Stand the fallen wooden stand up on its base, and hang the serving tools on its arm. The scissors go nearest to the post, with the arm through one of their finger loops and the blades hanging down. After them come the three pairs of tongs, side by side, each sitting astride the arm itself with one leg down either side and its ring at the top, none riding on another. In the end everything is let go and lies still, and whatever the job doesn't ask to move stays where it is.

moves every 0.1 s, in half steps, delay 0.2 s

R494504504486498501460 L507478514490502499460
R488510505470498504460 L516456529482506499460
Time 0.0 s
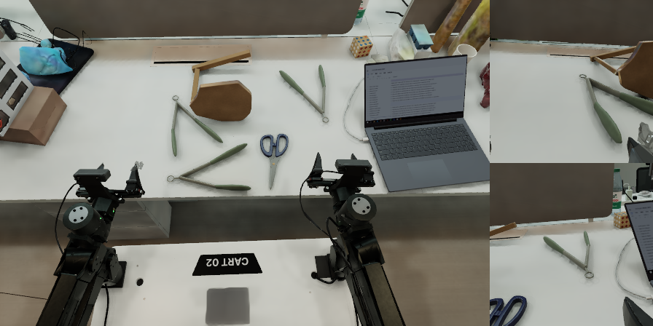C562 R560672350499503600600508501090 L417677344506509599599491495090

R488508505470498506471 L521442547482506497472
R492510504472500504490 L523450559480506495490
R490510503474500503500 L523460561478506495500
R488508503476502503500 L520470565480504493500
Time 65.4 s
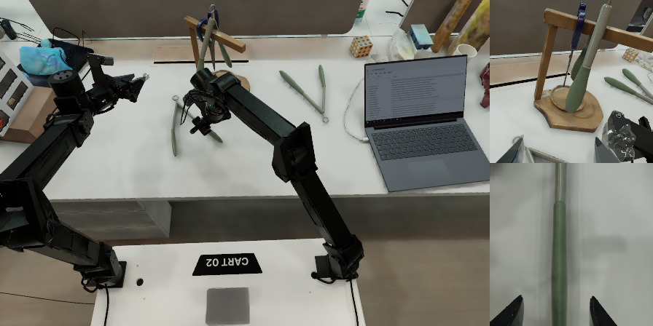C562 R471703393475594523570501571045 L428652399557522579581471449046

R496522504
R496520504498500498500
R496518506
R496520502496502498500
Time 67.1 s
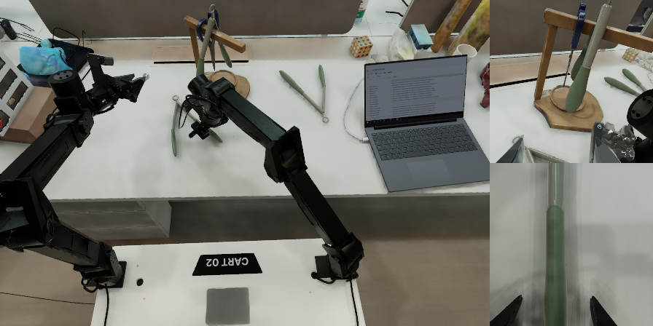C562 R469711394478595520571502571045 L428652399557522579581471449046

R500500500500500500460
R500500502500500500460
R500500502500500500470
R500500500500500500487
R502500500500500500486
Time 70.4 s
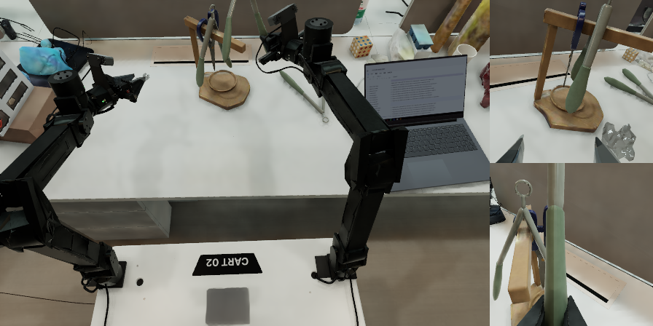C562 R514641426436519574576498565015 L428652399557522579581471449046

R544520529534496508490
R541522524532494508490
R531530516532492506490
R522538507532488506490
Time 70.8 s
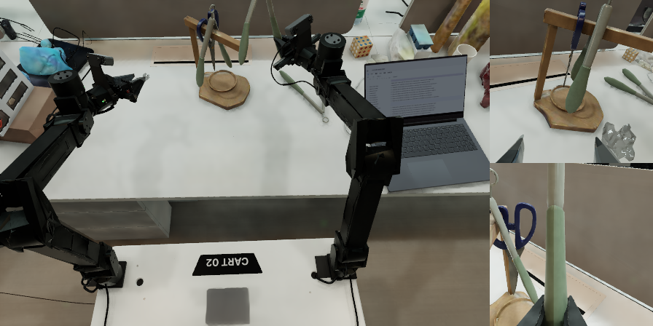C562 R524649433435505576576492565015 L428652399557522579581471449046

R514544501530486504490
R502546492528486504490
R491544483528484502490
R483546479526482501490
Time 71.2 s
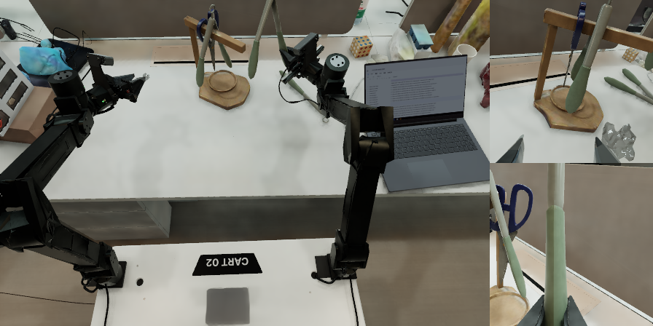C562 R529662435430493571571485568015 L428652399557522579581471449046

R475544475524482501490
R472536472522484501490
R470526472520484501490
R471518476516488501490
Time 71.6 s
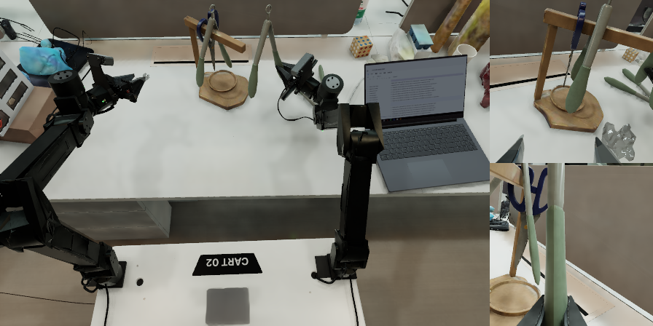C562 R525674432423484562564477574015 L428652399557522579581471449046

R463482490514490501490
R450446499514490501490
R462452502510492501490
R486472499
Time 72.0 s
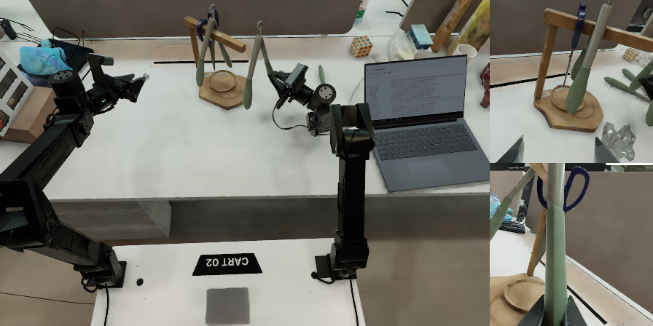C562 R519677429418480554557472577015 L428652399557522579581471449046

R502482500
R506482502504504502490
R504482502506502502490
R502480500506502502490
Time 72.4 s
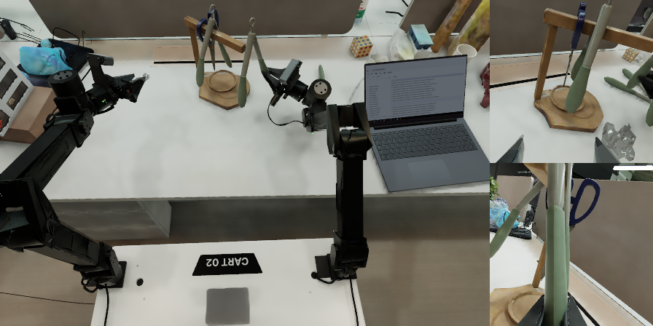C562 R515675428416480551554471579015 L428652399557522579581471449046

R502482500
R502488500
R500494500
R500498500
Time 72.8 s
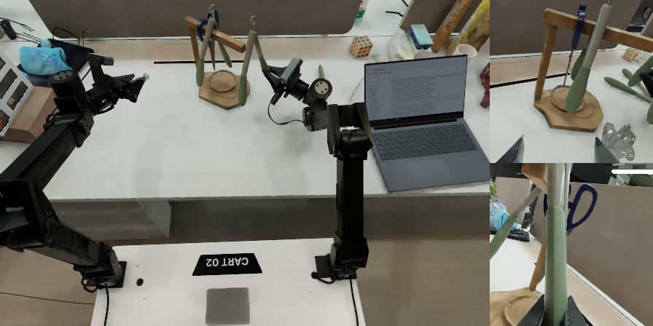C562 R515673429416479551555470578015 L428652399557522579581471449046

hold
hold
hold
hold
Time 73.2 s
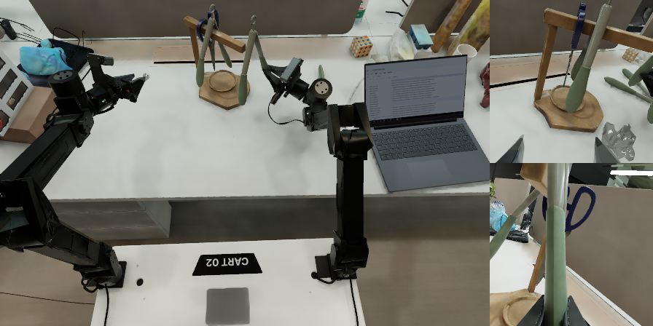C562 R515672429417478551555469577015 L428652399557522579581471449046

R481502515
R462504530
R445512543
R441524549
R460522538
R464518534496502500490
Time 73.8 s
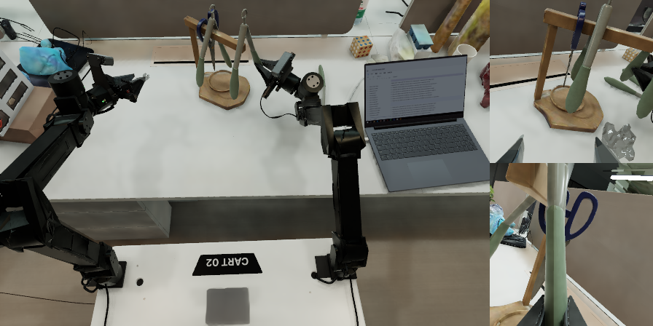C562 R507670434417476550555468577015 L428652399557522579581471449046

R464516536
R462518534
R475518519
R483522515
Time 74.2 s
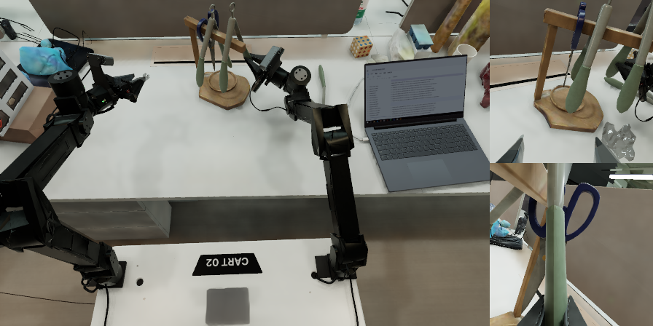C562 R500671441417476550556469577015 L428652399557522579581471449046

R487524519
R485528519
R483526513
R488524507
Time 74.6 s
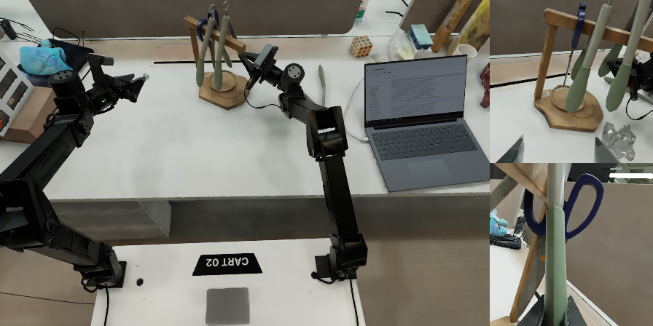C562 R496673444417476551556470577015 L428652399557522579581471449046

R494524506
R498526506
R496528506
R496522504
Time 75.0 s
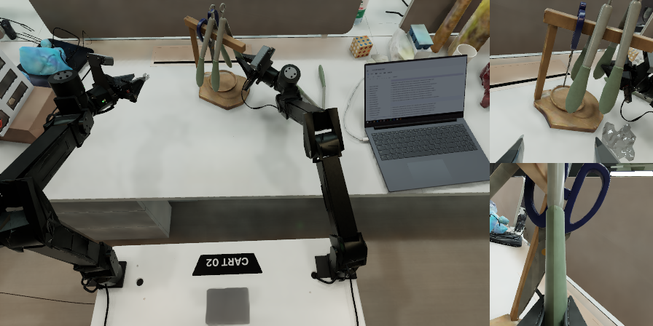C562 R494676445417477551556470577015 L428652399557522579581471449046

R498516502
R498512502
R500510502
R500510502
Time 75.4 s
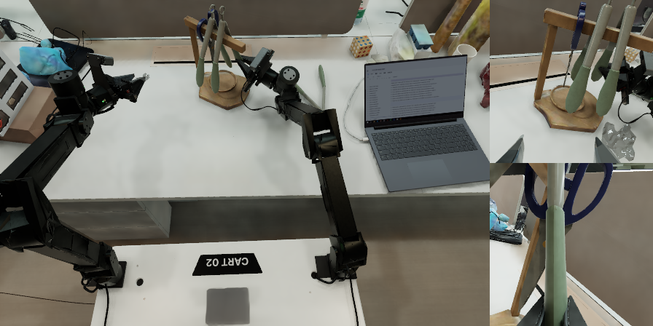C562 R494678445417477551556470577015 L428652399557522579581471449046

R500506500
hold
hold
hold
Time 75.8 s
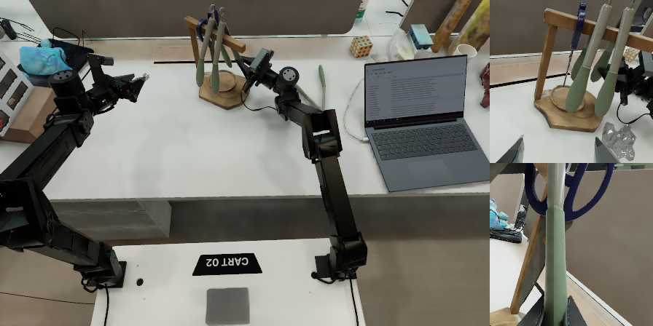C562 R494679446417477551556470577015 L428652399557522579581471449046

R500502500500500500532
R500502500500500500532
R500502500500500500525
R500502500500500500506
hold
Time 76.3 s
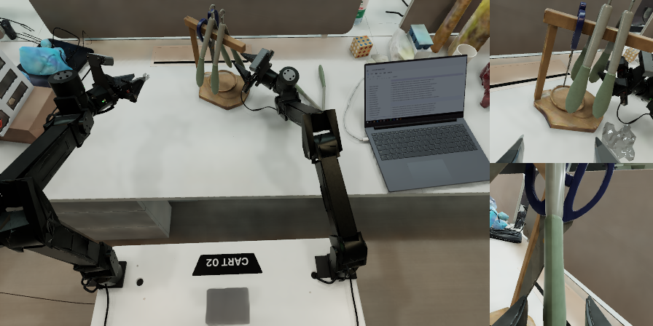C562 R494679446417477551556470577043 L428652399557522579581471449046

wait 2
R521508487
R544516474
R557512479494502498500
R562498494490506495500
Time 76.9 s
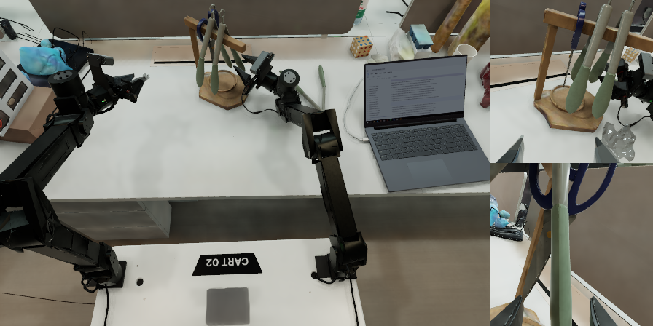C562 R495682444417478551556471578046 L428652399557522579581471449046

R551496515481510489500
R540506530471512484500
R536512532465514482500
R540514530463516480500
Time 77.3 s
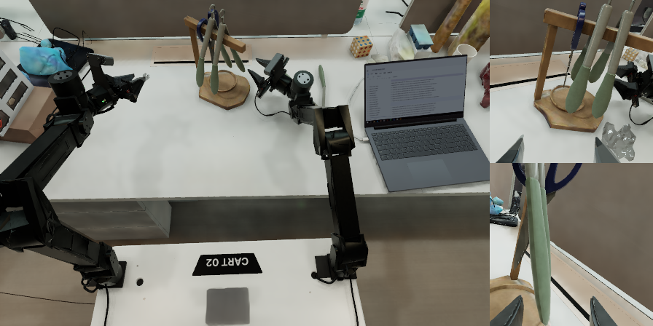C562 R506684444419485556558474577046 L428652399557522579581471449046

R543512522465516480500
R543512514465516480500
R546512505465514478500
R548512497465512478500
